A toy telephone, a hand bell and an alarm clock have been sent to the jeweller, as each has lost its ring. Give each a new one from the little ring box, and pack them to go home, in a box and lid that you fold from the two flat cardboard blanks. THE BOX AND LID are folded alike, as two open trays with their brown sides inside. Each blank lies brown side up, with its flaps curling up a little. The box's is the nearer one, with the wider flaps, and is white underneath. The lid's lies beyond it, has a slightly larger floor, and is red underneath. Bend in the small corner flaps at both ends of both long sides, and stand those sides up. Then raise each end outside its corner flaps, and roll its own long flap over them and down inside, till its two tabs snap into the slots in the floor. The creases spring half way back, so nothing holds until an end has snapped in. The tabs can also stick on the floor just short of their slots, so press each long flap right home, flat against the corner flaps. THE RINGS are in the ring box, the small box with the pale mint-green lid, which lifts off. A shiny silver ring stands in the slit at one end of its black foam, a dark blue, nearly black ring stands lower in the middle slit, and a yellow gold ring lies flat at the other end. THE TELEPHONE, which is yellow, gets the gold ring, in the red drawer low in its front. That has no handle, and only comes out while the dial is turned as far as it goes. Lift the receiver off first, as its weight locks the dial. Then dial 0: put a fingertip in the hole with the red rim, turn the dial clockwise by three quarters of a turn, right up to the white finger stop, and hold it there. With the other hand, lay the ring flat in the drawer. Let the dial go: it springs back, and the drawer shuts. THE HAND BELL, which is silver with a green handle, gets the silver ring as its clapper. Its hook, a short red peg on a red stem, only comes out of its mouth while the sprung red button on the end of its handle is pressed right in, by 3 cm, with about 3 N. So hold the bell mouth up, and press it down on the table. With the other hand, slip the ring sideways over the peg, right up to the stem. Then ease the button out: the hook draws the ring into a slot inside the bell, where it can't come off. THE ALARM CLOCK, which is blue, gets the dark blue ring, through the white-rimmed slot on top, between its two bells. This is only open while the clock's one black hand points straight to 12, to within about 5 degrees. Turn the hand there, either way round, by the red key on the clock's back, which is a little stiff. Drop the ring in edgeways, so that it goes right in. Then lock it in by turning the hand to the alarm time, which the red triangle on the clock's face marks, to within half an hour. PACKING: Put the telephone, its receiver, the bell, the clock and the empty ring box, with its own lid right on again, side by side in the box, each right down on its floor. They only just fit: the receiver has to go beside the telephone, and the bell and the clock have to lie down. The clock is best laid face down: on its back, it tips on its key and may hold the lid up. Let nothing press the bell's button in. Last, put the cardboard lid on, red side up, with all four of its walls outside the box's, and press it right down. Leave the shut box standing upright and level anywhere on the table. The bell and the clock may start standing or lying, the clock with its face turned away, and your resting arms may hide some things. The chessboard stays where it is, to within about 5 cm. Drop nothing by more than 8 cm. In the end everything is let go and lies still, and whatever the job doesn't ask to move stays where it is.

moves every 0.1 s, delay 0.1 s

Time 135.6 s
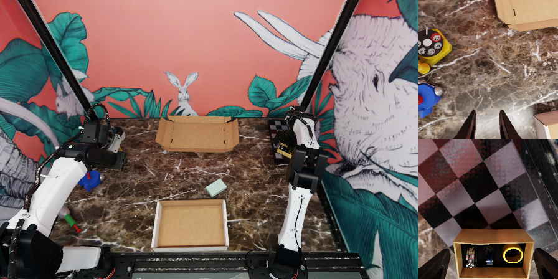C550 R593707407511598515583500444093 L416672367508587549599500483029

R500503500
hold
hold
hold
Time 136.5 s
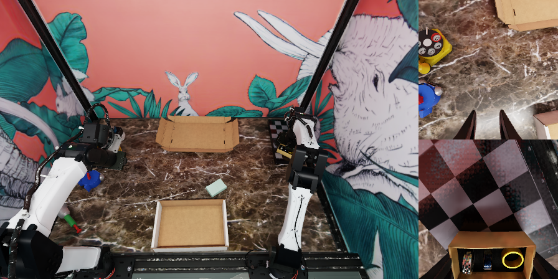C550 R593709406511598515583499445075 L416672367508587549599500483029

R499499500500500500493
R499499500501500501493
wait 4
R499486500
R499472500
R496454497504499499490
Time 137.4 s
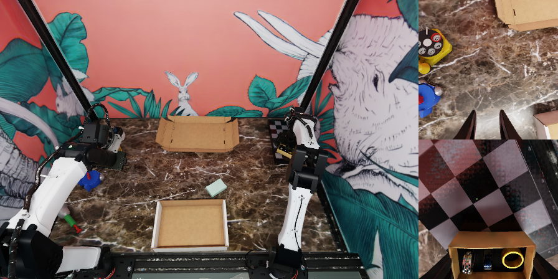C550 R593709406511598515583499445075 L416672367508587549599500483029

R493439495508497498490
R481450482506493498490
R471456474505488498490
R465465471505486499490
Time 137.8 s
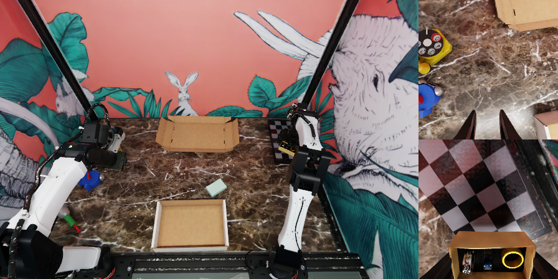C550 R592700402510598516585500447075 L416672367508587549599500483029

R461473477505483499490
R460479480506483499490
R462480480506483499490
R472479488506487499490
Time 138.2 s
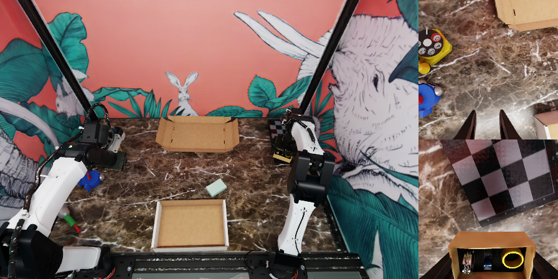C550 R583697392509598515591499458075 L416672367508587549599500483029

R472477488507486499490
R471479486507485499490
R465482477505483500490
R462480477505481500490
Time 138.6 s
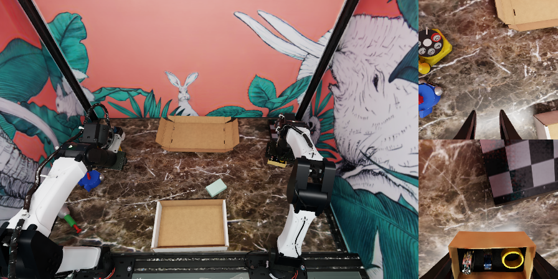C550 R573697383506598516596498473075 L416672367508587549599500483029

R462480478506481500490
R463482477505481500490
R462483476505480501490
R462484476504480501490
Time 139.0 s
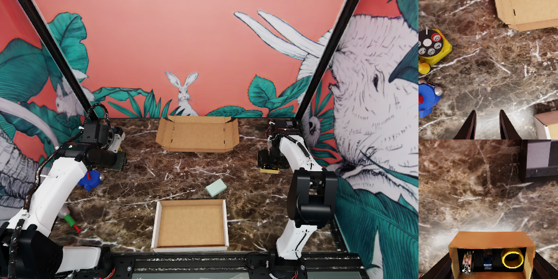C550 R563696374503599517600498491075 L416672367508587549599500483029

R465485478504481501490
R465485477504480501490
R465486475504479501490
R470486479504482501490
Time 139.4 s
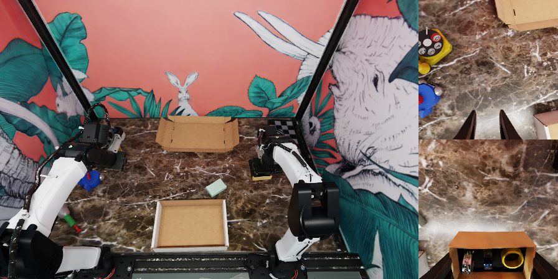C550 R553695365500599517599498511075 L416672367508587549599500483029

R469486479504481502490
R468487477503480502490
R471489478502482502490
R469488476502481502490
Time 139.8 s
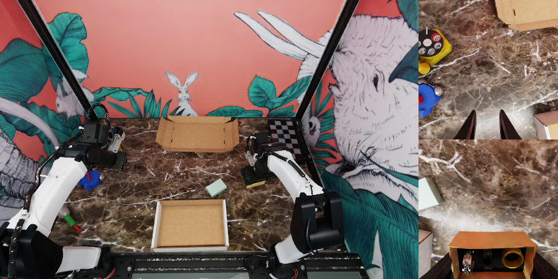C550 R545695358497598517596498527075 L416672367508587549599500483029

R468488473502480501490
R473489476501483501490
R472489474501481501490
R473490473501479501490
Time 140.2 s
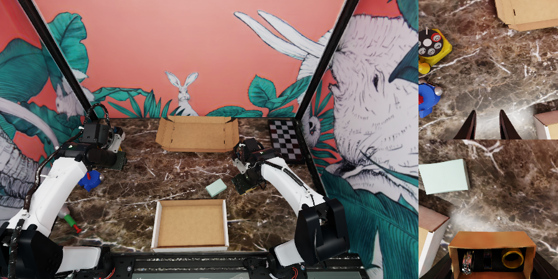C550 R535694351493598517588498548075 L416672367508587549599500483029

R468491467500475501490
R466490465500473502490
R466489465500473502490
R467490465500473502490
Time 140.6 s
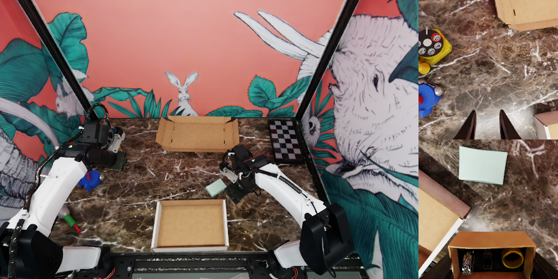C550 R526694342490598514573498568075 L416672367508587549599500483029

R467490464500473501490
R467491464499474501490
R468491464499474501490
R469491465499474502490
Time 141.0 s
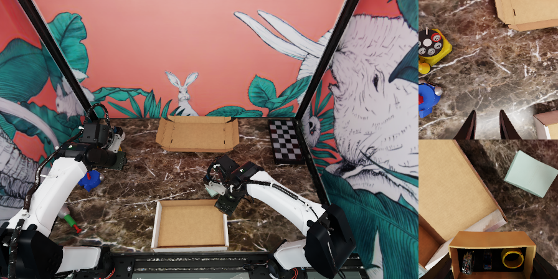C550 R515694332487599511551498586075 L416672367508587549599500483029

R468491465499474502490
R468491466499474502490
R477491476499482502490
R478490480499484502490
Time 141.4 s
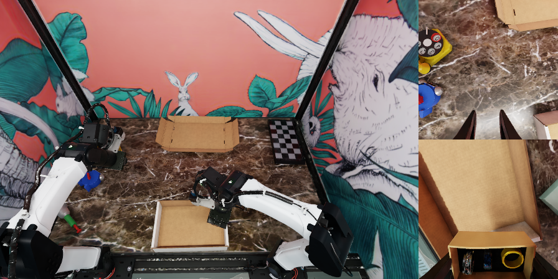C550 R506695322485599506526498597075 L416672367508587549599500483029

R478488483500485502490
R475488481500484502490
R480488484499487502490
R486493489499491502490
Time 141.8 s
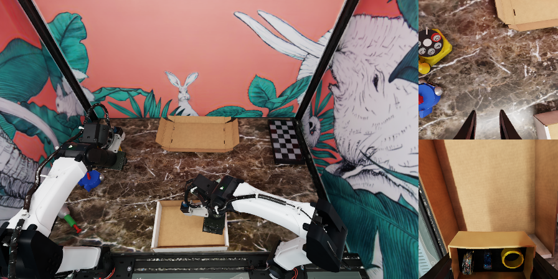C550 R501695317484599504513498599075 L416672367508587549599500483029

R489496492499494503490
R490498492499495503490
R490500492499495503490
R491503491499495502490
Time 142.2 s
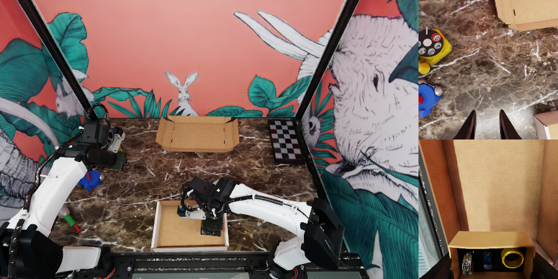C550 R499695315484599503506498600075 L416672367508587549599500483029

R492504491499495501490
R491503491499495502490
R492501493499496502490
R493499494499497502490
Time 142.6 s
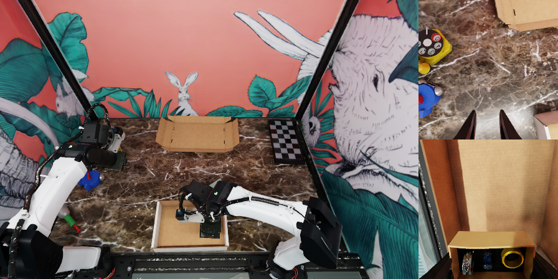C550 R498698314484599502503498600075 L416672367508587549599500483029

R494497495499498502490
R495496495
R496495494
R496495494
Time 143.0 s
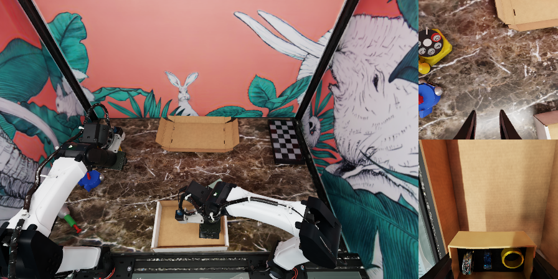C550 R497699314483599502502498600075 L416672367508587549599500483029

R496495494
R497495494
R497495494
R497495494
R496495494
R496495494
R497495495
R497495496
R497495496
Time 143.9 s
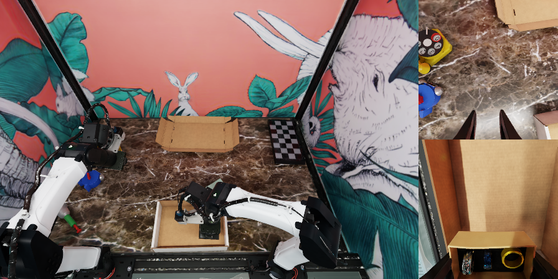C550 R497699313483599502501498600075 L416672367508587549599500483029

R497495497
R497495497
R497495497
R497495497
R497495497
R498495497
R498495498
R498495499
R498495500
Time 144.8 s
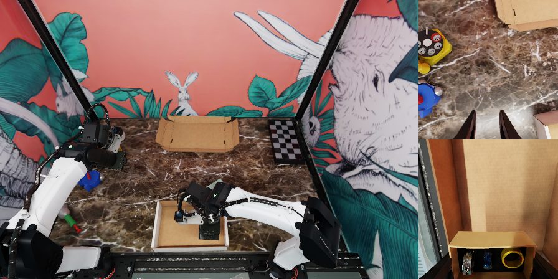C550 R496699313483598501501499600075 L416672367508587549599500483029

R498495500
R498495500
R498496500
R498496500
R498496500
R498496500
R498496500
R498496501
R499496501
R500498500
R500499500
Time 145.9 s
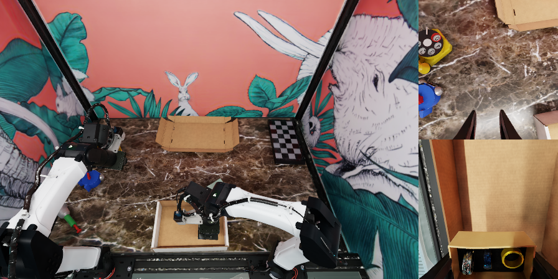C550 R496698313482598501500499600075 L416672367508587549599500483029

hold
R500505500
R500511500
R501517500
R502523499
R502525499
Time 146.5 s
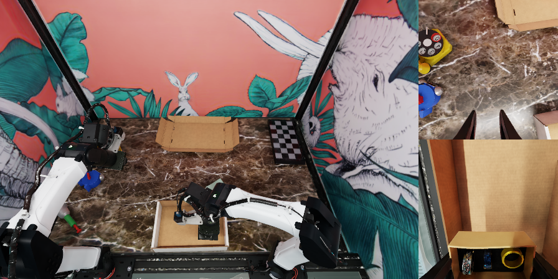C550 R496699313481598501500499600075 L416672367508587549599500483029

R500526500
R499525501
R499525501
R499524501
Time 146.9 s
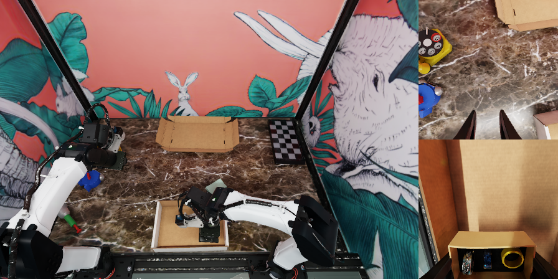C550 R496706312483598501500499600075 L416672367508587549599500483029

R499522501
R499519501
R500514501
R500513500
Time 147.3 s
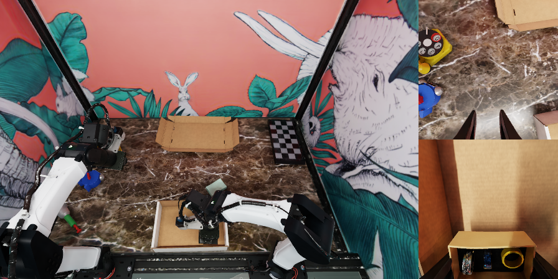C550 R496710312482598501500499600075 L416672367508587549599500483029

R501514500
R503516499
R504518499
R503514499
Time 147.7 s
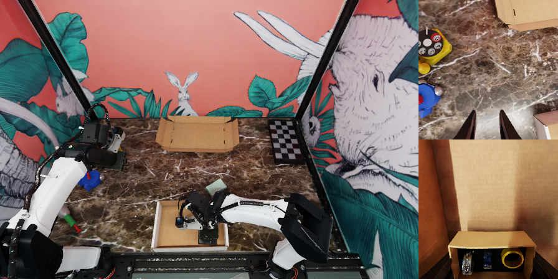C550 R495713313481598501500499600075 L416672367508587549599500483029

R503511499
R502508500
R503508499
R504508499
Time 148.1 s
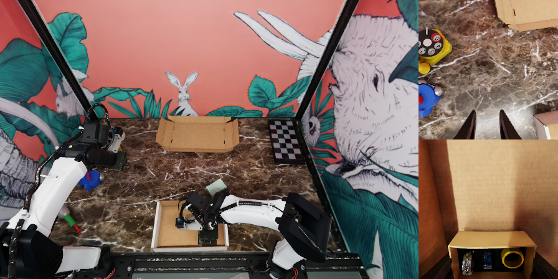C550 R495714313481598501500499600075 L416672367508587549599500483029

R504508499
R505508498
R505508498
R505508498
R505508498
R505508498
R504507499
R502504500
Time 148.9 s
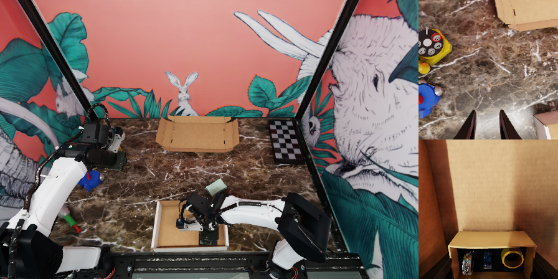C550 R496715312482598501500499600075 L416672367508587549599500483029

hold
hold
hold
hold
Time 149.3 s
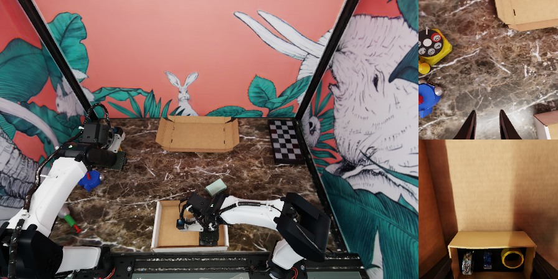C550 R496716312482598501500499600075 L416672367508587549599500483029

R501501500500500499514 L488505509499495500512
R501501500500500499509 L476509517498491500512
R501501501500500499506 L467511524497487499507
L465510529497486499500
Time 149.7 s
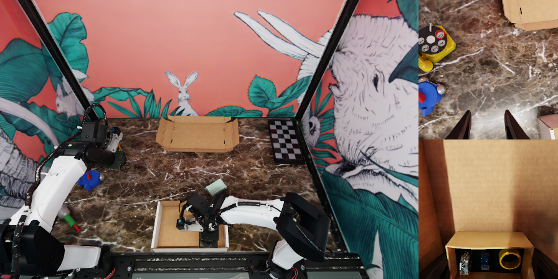C550 R496716312482598501500499600084 L412675368506588547599500488041

L466507531498485499500
L467506530499485499500
R500486501 L465508529499484499500
R500473500 L464510528498484499500
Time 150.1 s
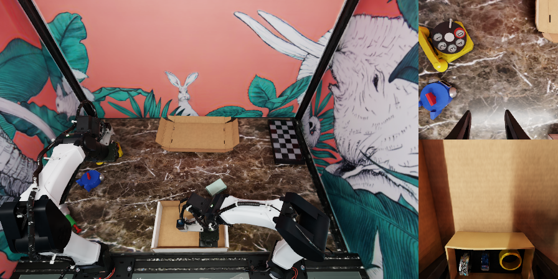C550 R496716312482598501500499600084 L402678376501590544600499501041

R499462501 L464509528498484499500
R499454501 L463510528497484500500
R502451500 L463510527497483500500
R505453498 L463511525496483500500
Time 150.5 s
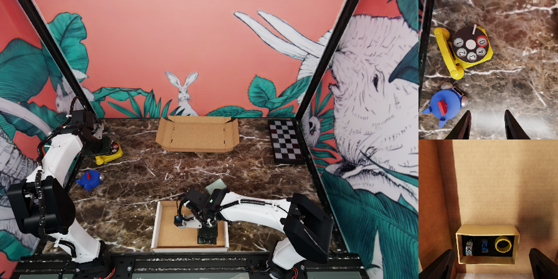C550 R494707313482598501500499600084 L390681386494591541598498518041

R507453497 L463514522495483499500
R508452496 L463515520494482499500
R508452496 L464516518494483499500
R514456503500506501500 L468525515494484499500
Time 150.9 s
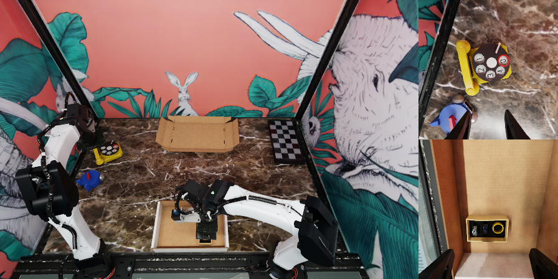C550 R494694314481598501499499600084 L378684395488592538594498534041

R522462509500511501500 L473533511494486499500
R521474507500510501500 L482530505494490499500
R524480514501515502500 L489519502496494499500
R526485519502519504500 L493506502499496500500
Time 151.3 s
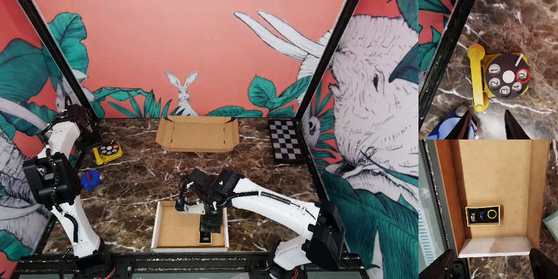C550 R498686316481598502506499600084 L371693399486594531590499544041

R530485526503523505500 L495499502500497501500
R534488528503525506500 L495500502
R532490526503525505500 L495501501
R531491526503525505500 L496502500
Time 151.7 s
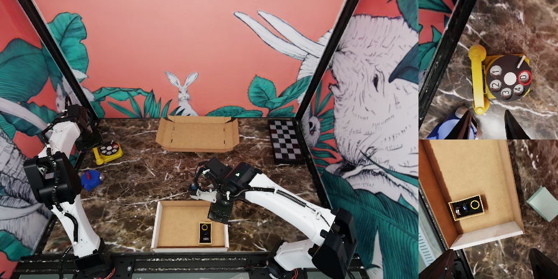C550 R507682325478597509528497596084 L371693399485594531589499545041

R528490527504525506500 L496502500
R528490528505525507500 L496502500
R528489528506525507500 L496503500
R527489529506525507500 L496503500
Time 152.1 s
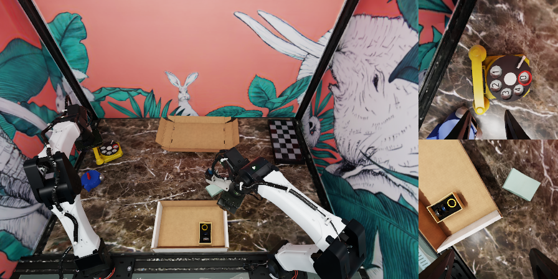C550 R516681332478596516549497587084 L371693399485594531589499545041

R527488530507525507500 L496503500
R527489531507525506500 L496503500
R528488532507525506500 L496503500
R529487533508525506500 L497503500
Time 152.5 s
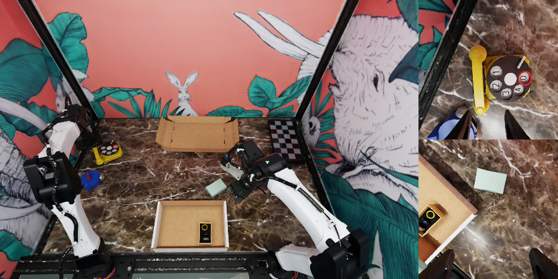C550 R527679343480594526572497569084 L371693399485594531589499546041

R531486535509526506500 L498503499
R530485537509525506500 L499503499
R520487528508518505500 L499502499
R519486529508517504500 L500502499
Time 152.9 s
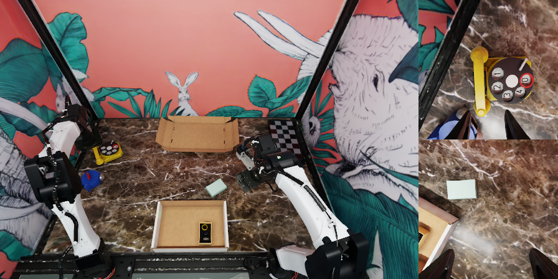C550 R536678350483593534586497551084 L370693399484594531588500547041

R518484530509516504500 L500502498
R520483532509517504500 L500502498
R515484526508513503500 L500502498
R512484523508511503500 L500502498
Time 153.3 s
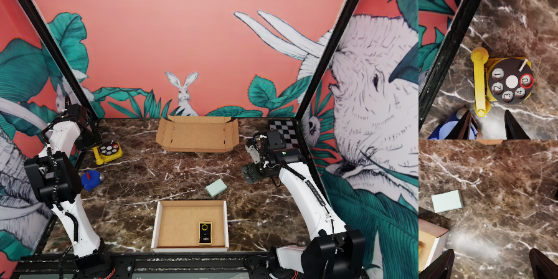C550 R543678358487591539593498536084 L370693400484594531588500547041

R512485520508510502500 L500502498
R513485521508510502500 L500502498
R512485520508509502500 L500502498
R510485519507508502500 L501501498
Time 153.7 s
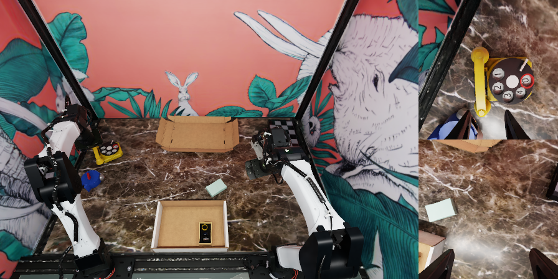C550 R546677361488590542596499528084 L370693399484594530588500547041

R509485518507508502500
R508485517507507501500
R508485516507507501500
R508485516507507501500
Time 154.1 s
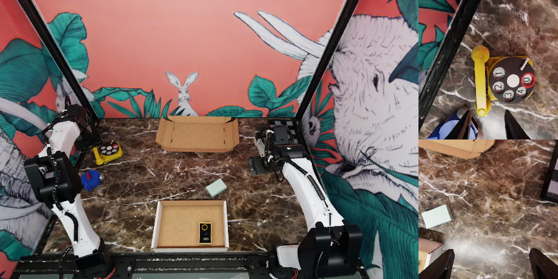C550 R549677364489589544597500524084 L370693399484594530588500547041

R507486514507506501500
R505487512506505501500
R503487511506504500500
R503487510505504500500
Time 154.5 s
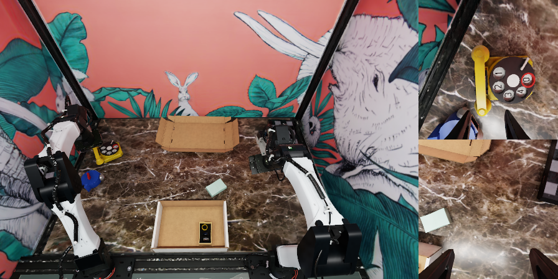C550 R550676365490589545598500521084 L370693399484594530588500547041

R503487510505503500500
R503487509506503500500
R503488509505503500500
R503488508505503500500
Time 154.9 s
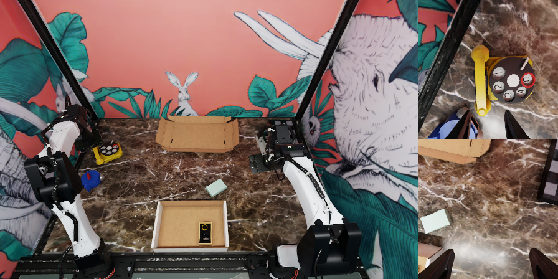C550 R550676366490589545598500521084 L370693399484594530588500547041

R503488508505503500500
R503488508505503500500
R503488508505503500500
R503488508505503500500
R503489508505503500500
R503492506504502500500
R502495503503502500500
R501497501
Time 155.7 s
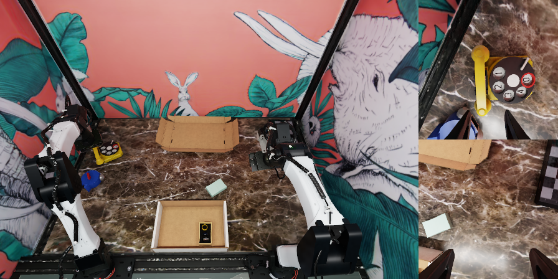C550 R550674367490587548598501519084 L370693399484594530588500547041

R501497501
R501497500
R501497500
R501497500
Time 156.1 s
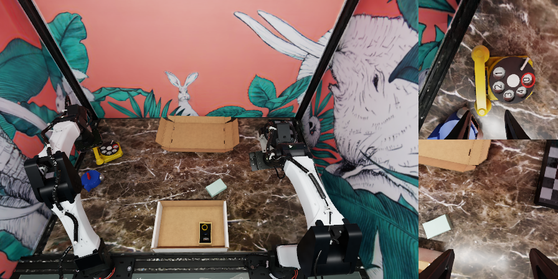C550 R550674368490587549598501518084 L370693399484594530588500547041

R501497500
R501497500
R501497500
R501497500
R500498500
R500498500
R500498500
hold
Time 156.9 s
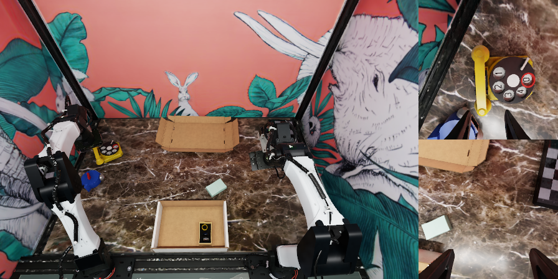C550 R550674368491587549598500518084 L370693399484594530588500547041

hold
L497500499500499500500
L494500499500498500500
L492500499500497500500
L489500498500496500500
L489500499500496500500
L491500500501497500500
L494500501
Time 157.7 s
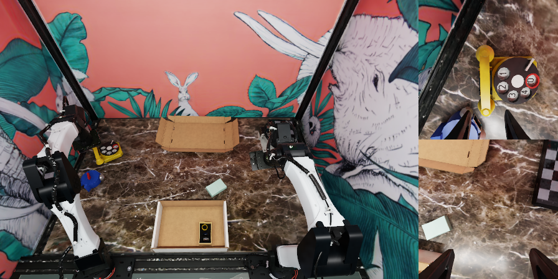C550 R550673368491586550598500518084 L368693398484594529587500549041

L496500502
L496500502
L496500502
L496500502
L496500502
L497500502
L497500502
L498500503
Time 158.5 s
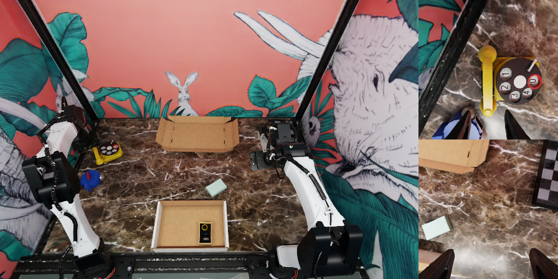C550 R550673368491586550598500518084 L367693398483594529587500550041

L498500503
L498500503
L498500503
L496509506
L494518508
L495519507
L496524506
